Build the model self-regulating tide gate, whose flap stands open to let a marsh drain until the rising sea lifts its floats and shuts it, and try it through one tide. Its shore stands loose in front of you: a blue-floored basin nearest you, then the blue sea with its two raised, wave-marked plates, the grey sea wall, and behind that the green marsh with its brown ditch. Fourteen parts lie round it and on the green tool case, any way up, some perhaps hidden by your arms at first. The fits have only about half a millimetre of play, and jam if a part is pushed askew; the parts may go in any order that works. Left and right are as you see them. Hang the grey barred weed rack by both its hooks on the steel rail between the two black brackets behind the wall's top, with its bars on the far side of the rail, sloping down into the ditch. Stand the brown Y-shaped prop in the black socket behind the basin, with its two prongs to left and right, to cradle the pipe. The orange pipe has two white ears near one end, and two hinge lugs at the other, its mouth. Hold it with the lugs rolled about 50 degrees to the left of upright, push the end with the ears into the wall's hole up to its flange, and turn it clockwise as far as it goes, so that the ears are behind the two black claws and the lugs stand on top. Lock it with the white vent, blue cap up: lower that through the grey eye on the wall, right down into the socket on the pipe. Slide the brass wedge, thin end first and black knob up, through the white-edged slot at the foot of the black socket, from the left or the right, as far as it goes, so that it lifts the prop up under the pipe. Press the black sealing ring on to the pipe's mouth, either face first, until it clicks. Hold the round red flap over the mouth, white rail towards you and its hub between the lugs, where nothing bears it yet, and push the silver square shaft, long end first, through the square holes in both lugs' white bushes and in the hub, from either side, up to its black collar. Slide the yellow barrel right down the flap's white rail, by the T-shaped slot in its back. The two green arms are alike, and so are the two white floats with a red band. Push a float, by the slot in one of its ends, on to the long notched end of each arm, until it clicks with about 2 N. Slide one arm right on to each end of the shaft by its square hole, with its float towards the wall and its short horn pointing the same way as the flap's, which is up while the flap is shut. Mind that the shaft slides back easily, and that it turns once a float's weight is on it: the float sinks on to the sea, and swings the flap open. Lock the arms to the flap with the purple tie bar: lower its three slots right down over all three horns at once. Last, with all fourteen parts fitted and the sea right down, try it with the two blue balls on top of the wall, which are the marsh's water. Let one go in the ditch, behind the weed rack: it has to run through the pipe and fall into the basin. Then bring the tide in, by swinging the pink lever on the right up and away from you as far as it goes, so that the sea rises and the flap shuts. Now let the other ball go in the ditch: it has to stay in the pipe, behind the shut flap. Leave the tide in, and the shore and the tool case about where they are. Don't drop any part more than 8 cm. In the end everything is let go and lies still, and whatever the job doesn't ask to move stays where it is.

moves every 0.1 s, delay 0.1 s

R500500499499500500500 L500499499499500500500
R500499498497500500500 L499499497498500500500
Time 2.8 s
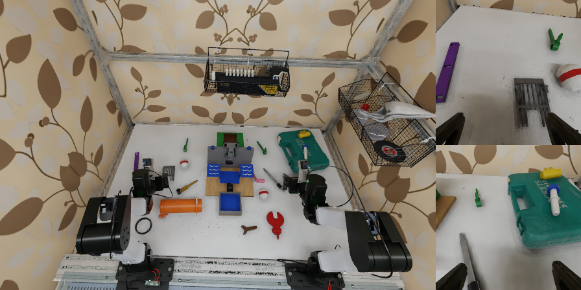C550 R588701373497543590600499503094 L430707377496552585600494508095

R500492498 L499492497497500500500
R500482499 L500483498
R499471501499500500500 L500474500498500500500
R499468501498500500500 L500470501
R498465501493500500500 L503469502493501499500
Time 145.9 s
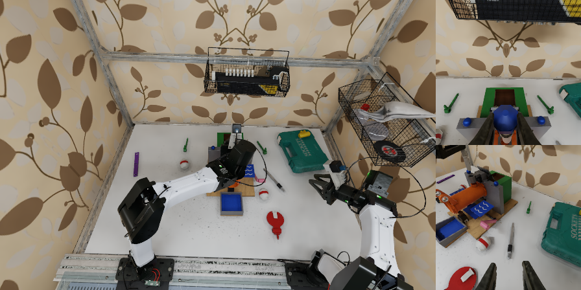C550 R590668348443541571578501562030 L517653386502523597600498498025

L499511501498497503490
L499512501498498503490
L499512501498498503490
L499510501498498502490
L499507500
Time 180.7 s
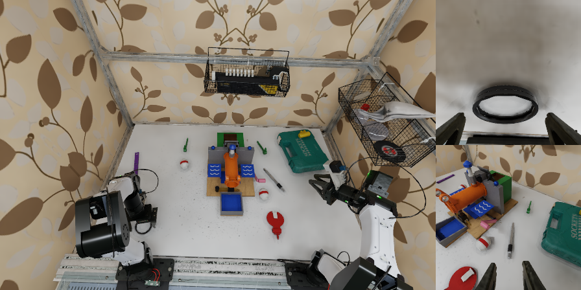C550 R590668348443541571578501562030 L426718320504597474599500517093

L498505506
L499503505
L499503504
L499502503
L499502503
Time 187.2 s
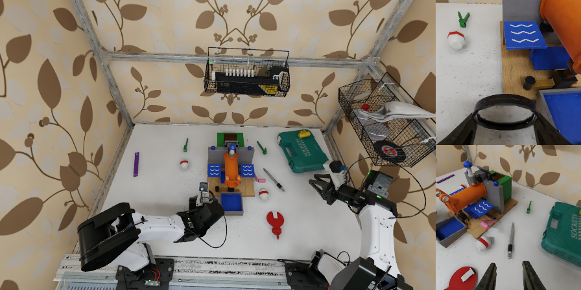C550 R590668348443541571578501562030 L491703347509550586600495492065

L545466501514496473490
L546466500514495471490
L545467499513495470490
L543471501512493471490
L540472503510492472490
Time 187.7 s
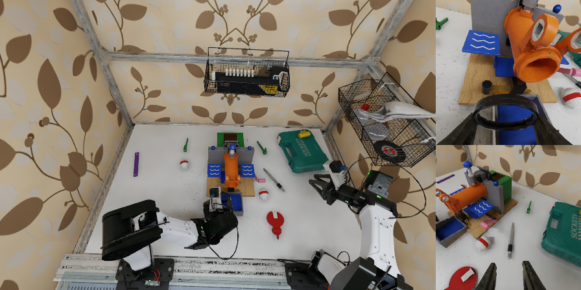C550 R590668348443541571578501562030 L508699344520536591596474490065

L530476510509491475490
L520479515507490479490
L509481520506489484490
L503483523505489487490
L498483522504490489490
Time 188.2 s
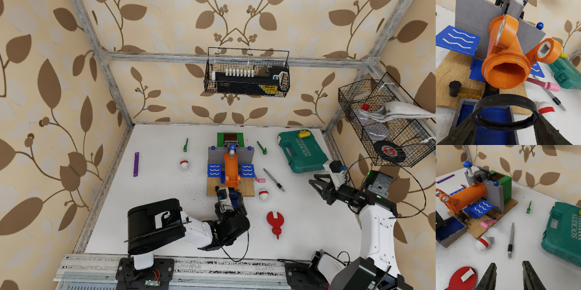C550 R590668348443541571578501562030 L518697346519526595590457494065

L496486519503492492490
L499487512503494493490
L501487508503496494490
L501488505502497494490
L501487505502497494490
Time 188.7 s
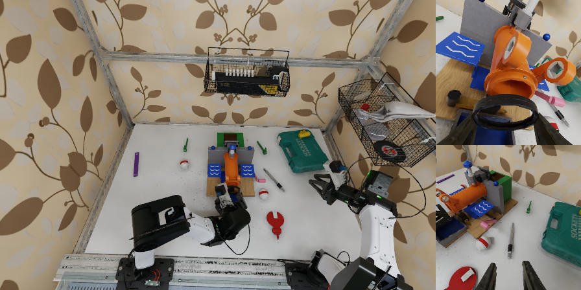C550 R590668348443541571578501562030 L517696351514524596589454499065

L501487505502497494490
L501488505502497495490
L501489504502498496490
L500492502502499497490
L500494501
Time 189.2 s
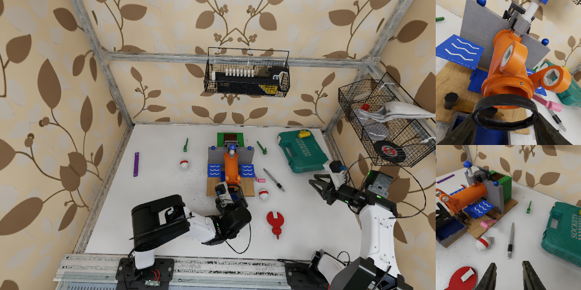C550 R590668348443541571578501562030 L517695352513523596587451500065

L500495501
L500497500
L500498500
hold
hold
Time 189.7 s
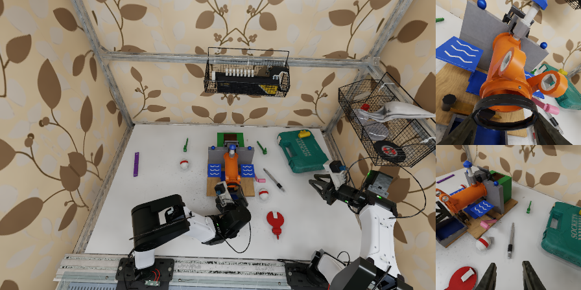C550 R590668348443541571578501562030 L517694352513522597586449500065

hold
hold
hold
hold
hold
hold
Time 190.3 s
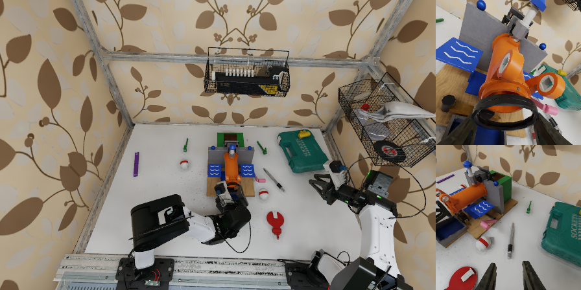C550 R590668348443541571578501562030 L517693352513521597586449500065

L500501501
L500500504
L499501506
L499501507
L501502505
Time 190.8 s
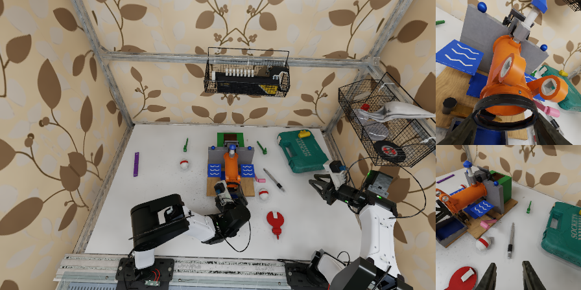C550 R590668348443541571578501562030 L517693353512521597586450500065

L503502502
L503503501
L503503500
L503503500
L503503500
L502503500
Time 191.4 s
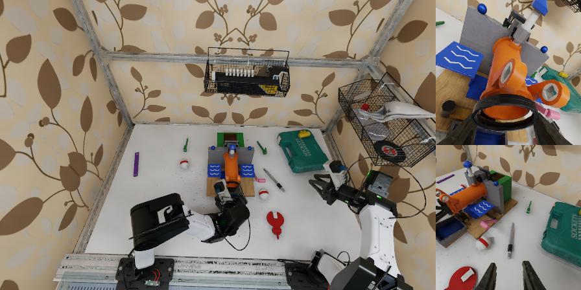C550 R590668348443541571578501562030 L517693354512521597586449500065

L502503500
L501503501
L500502501
L500502501
L500502500
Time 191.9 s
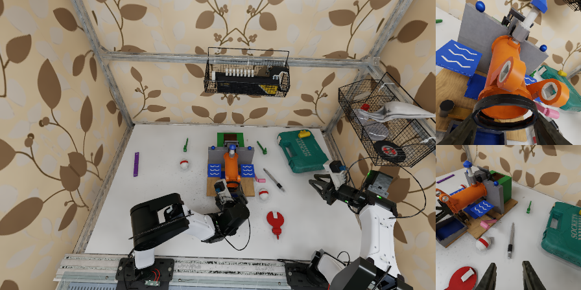C550 R590668348443541571578501562030 L517693354513521597586449499065

L500502500
L500502500
L500502500
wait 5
L500500501
L501500503
L501500504
L501499505
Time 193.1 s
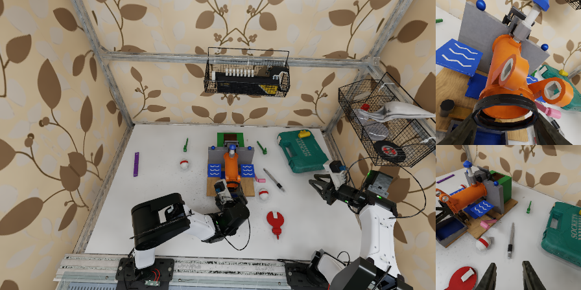C550 R590668348443541571578501562030 L517694354513522597586450500065

L501498505
L502497505
L502498504
L501499505
L501499506
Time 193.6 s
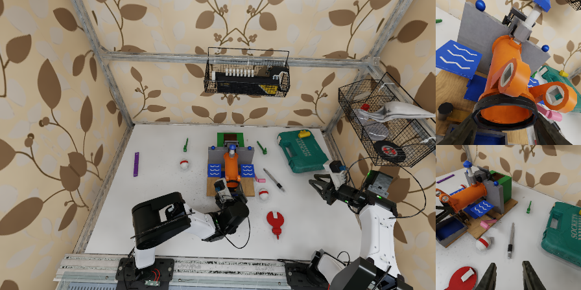C550 R590668348443541571578501562030 L517694355513521597586449500065

L500500506
L500500505
L500500503
L500500503
L500500503
L500500503
L500500503
L500500502
L500500502
L500500502
L500500502
L500500502
L500499502
L500499502
